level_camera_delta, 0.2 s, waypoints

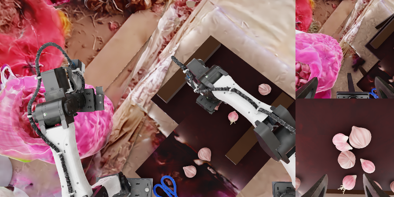R 10 1208 306, 1 100 -2, 66 1 75, 58. L -368 957 278, 1 91 42, 100 0 -2, 94. Camera 1280, -18 95 26, 98 19 0

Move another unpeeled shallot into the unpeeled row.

R501519502500500500495 L500500500
